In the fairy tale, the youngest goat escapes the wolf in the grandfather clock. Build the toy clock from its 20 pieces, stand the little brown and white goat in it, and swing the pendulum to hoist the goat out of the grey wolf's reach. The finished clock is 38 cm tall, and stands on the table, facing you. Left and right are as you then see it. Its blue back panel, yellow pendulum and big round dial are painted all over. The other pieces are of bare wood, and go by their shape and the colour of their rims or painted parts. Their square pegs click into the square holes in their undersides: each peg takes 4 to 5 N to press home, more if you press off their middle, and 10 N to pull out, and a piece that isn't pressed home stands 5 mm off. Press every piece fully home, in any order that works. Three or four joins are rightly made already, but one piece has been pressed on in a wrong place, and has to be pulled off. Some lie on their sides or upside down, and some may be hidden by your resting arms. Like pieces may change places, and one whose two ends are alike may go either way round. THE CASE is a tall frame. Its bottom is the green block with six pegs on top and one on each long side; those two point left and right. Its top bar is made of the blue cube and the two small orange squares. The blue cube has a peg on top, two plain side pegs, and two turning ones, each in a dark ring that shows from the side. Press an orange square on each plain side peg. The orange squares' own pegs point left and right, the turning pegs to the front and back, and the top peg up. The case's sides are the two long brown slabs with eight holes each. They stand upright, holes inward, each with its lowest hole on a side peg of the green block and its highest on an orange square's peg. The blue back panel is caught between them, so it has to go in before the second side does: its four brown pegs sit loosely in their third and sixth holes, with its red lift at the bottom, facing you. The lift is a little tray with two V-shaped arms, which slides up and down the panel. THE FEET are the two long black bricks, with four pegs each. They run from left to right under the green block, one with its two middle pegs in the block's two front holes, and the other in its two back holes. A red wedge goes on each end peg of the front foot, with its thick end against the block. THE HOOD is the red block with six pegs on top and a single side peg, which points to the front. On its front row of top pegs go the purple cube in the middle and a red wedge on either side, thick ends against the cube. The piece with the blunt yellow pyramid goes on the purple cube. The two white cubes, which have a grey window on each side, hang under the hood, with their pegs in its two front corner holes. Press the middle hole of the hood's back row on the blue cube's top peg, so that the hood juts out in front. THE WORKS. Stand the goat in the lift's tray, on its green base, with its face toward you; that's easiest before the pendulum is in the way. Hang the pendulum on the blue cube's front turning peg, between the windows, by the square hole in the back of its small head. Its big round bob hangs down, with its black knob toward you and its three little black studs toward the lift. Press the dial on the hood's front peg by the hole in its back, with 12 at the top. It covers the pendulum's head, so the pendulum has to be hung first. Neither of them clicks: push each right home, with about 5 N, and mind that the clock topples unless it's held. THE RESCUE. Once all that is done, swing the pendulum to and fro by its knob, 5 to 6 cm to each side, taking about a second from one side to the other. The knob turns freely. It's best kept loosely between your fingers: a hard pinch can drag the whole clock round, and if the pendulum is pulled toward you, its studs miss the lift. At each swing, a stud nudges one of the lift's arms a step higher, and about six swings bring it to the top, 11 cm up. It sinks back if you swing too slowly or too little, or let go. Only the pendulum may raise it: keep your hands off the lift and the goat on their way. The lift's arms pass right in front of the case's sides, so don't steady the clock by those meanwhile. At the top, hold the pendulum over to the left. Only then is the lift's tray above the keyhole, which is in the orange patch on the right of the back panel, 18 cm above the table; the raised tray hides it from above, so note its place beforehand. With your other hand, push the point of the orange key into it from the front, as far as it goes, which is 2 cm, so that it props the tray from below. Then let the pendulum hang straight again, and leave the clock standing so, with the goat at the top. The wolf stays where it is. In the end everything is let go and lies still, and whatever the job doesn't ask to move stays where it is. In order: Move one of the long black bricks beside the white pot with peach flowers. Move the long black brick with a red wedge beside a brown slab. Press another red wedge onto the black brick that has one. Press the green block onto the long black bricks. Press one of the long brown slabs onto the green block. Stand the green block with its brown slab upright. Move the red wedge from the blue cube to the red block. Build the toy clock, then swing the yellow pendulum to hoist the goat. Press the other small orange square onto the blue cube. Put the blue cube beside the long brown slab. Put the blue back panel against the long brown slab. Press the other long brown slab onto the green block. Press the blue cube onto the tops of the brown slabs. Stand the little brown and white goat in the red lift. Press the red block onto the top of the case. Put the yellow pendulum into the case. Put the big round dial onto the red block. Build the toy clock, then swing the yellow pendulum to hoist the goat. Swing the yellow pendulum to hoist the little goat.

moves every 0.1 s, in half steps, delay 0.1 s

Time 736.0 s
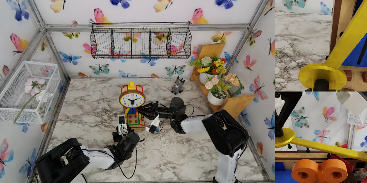C550 R499672365401498513502400500018 L480689358488523596599497513017

R539488487
R555486483
R561478478
R554474473504496502500
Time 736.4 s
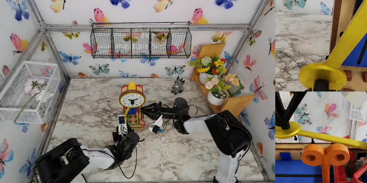C550 R504673366401499516501400502018 L480689358488523596599497513017

R551480470504494502500
R534484478486500502500
R518482487467506502500
R508472488443516502500
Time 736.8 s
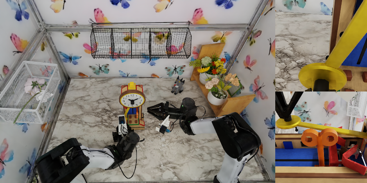C550 R512671365401500517501400504018 L480689358488523596599497513017

R508466491423524504500
R512468487412530506500
R518478484403536506500
R524490479400538508500
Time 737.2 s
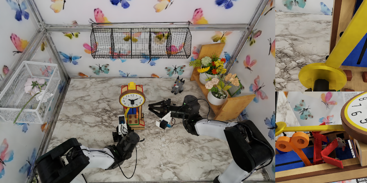C550 R513663364404503526505405532018 L480689358488523596599497513017

R527492473402538510500
R532492466404538513500
R536492462407540516500
R542496457408540517500
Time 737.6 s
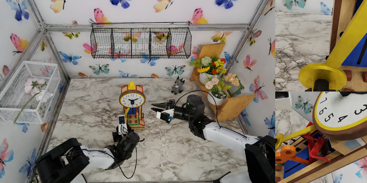C550 R516657361409512539519427565018 L480689358488523596599497513017

R544500453412542519500
R550506450414542520500
R553512448415544522500
R554506444419542526500
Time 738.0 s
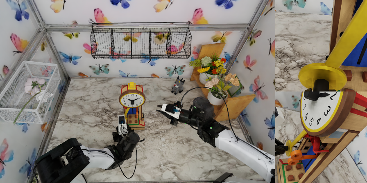C550 R523653355416520550538457582018 L480689358488523596599497513017

R552498441424540532500
R546496446436534533500
R538496453446530532500
R526498466459522526500
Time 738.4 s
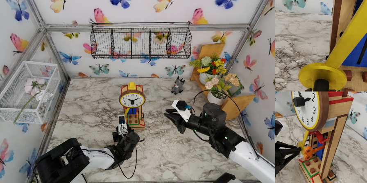C550 R530648346422524557557490582018 L480689358488523596599497513017

R517496474469516522500
R509500484481510514500
R505502490488506511500
R502500493493504507500
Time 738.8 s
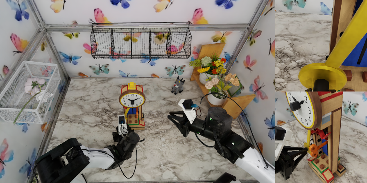C550 R532647343424525559563507578018 L480689358488523596599497513017

R503500495497502505500
R499498496
R493496498
R493496498
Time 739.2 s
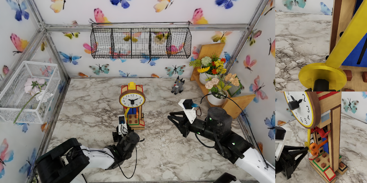C550 R533648343424526559563509577018 L480689358488523596599497513017

R496494498
R499490499
R499488499504502504500
R499488499504502504500
R499488499504500504500
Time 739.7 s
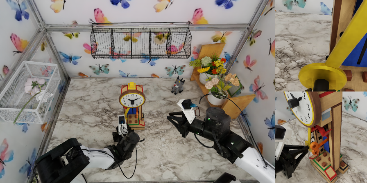C550 R532649343424527559563510577018 L480689358488523596599497513017

R499488499504500504500
R499488499504500504500
R500488497504502504500
R500488497504502504500
R500486497504500504500
R500486497504500504500
R500486497504500504500
R500486497504500504500 L507500502499502501500
R500486497504500504500 L517500504
R500486497504500504500 L527506503497504503500
R500486497504502504500 L537508505
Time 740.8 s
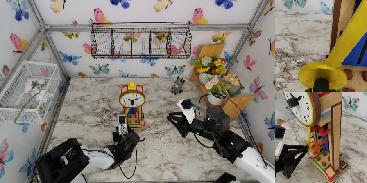C550 R532649343424528559564510577018 L480689358488524596599498513017

R500488497504502504500 L539514505497506503500
R500488497504500504500 L540516502497506503500
R500486497504500504500 L540512502499506501500
R500486497505500506500 L542508502500508500500
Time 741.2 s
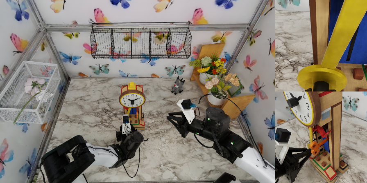C550 R532649343424528559564510577018 L484691359490525596599499511017

R501486499504500504500 L544506501500508500500
R501486499504500504500 L544504501500508500500
R501488499504500504500 L542500502500506497500
R500488497504500504500 L540500502500506497500
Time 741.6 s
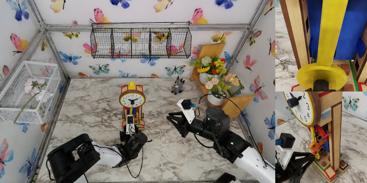C550 R532649343424528559564510577018 L489692359492525596600500508017

R499488496504500504500 L533504500
R500488497504500504500 L527506500
R501486499504500504500 L521506500
R501486499504500504500 L514506501
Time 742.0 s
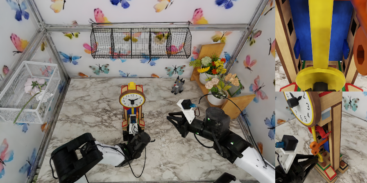C550 R532649343424528559564510577018 L493692359494525597600499506017

R500488497504500504500 L511504501
R500488497504500504500 L510506499
R500486497504500504500 L510506499500502500523
R500486497504500504500 L510506499500502500523
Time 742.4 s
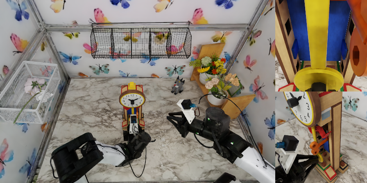C550 R532649343424528559564510577018 L493692359494525597600499506022

R500488497504500504500 L510506499500502500513
R501486499504500504500 L510506499
R501488499504500504500 L510506499
R500486497504500504500 L510504499
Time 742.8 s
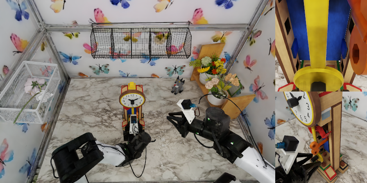C550 R532649343424528559564510577018 L493692359495526597600499506040

R500486497504500504500 L508498500
R500486497504500504500 L507494502
R501486499504500504500 L505494503
R500486497504500504500 L504494502
R500488497504500504500 L494490490501500501500
R500488497504500504500 L484486476500498506500
R501486499504500504500 L479490455495500510500
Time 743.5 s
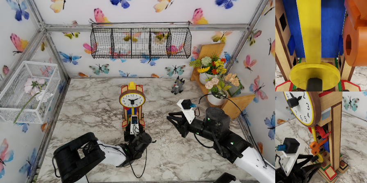C550 R532649343424528559564510577018 L494693359495526597600500505040

R501486499504500504500 L470498439494500514500
R500486497504500504500 L472508423483512523500
R500486497504500504500 L478518415474526534500
R500488497504500504500 L473486422471542542500
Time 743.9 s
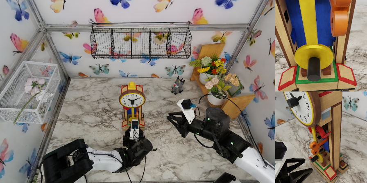C550 R532649343424528559564510577018 L495690349501529596600504498040

R501486499504500504500 L469458429469554546500
R500486497504500504500 L466414447479556543500
R500486497504500504500 L471388459489558539500
R500486497504500504500 L477384475498548534500
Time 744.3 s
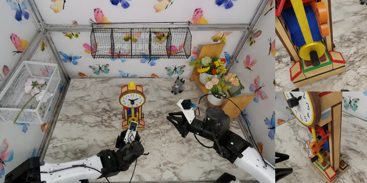C550 R532649343424528559564510577018 L492677340520538590596513474040

R501488499504500504500 L478392482503540530500
R501488499504500504500 L482424489504528526500
R500488497504500504500 L483442496506518522500
R500488497504500504500 L487470498503510516500
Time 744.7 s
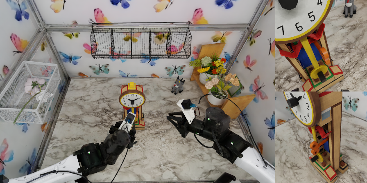C550 R532649343424528559564510577018 L490657338532536587589521459040

R500488497504500504500 L490484498502506511500
R500488497504500504500 L492492497502504506500
R500488497504500504500 L492492500
R501488499504500504500 L493494501
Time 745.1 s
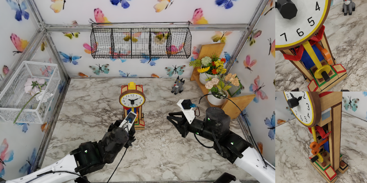C550 R532649343424528559564510577018 L489655338533537587586526456040

R501488499504500504500 L493502501
R500488497504500504500 L494502502
R499488499504500504500 L494502502
R499488499504500504500 L494500502
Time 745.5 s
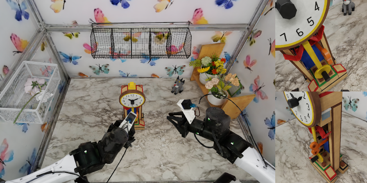C550 R532649343424527559564510577018 L489655338534537586585527455040

R501488499504500504500 L494500502
R501488499504500504500 L494500502
R501488499504500504500 L494500502
R499490499504500504500 L496498501
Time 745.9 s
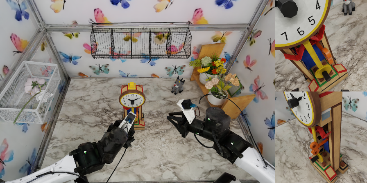C550 R532649343424527559564510577018 L489656338533537587585527455040

R497488497504500504500
R499490499
R500492500
R500492500
R500492500
R500492500
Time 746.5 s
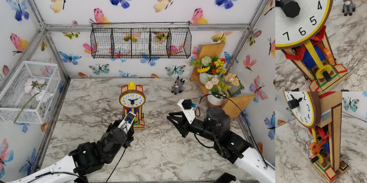C550 R532649343424527559564510577018 L488655338534537587585527456040

R500492500
R500494500
hold
hold
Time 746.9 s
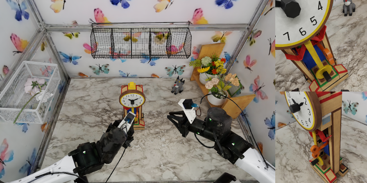C550 R532647343424525560564510577018 L488655338534536587586527455040

R500506500
R500504500
hold
hold
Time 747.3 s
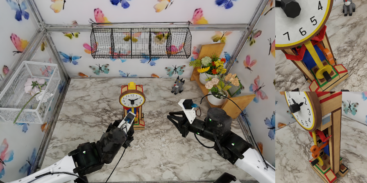C550 R532647343424525560564510577018 L488655338534536587586527456040

hold
hold
hold
hold
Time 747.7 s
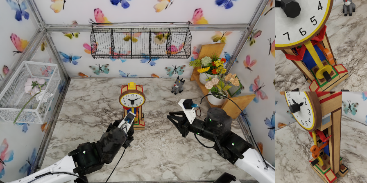C550 R532647343424525560564510577018 L488655338534536587586527456040

hold
hold
hold
hold
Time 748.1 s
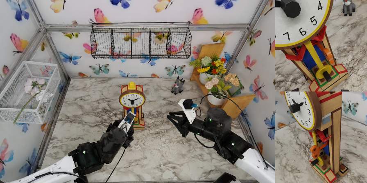C550 R532647343424525560564510577018 L488655338534536587586527456040

hold
hold
hold
hold
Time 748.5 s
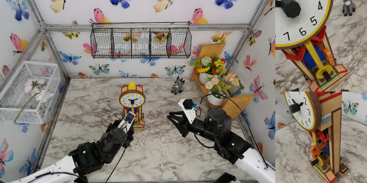C550 R532647343424525560564510577018 L488655338534536587586527456040

done
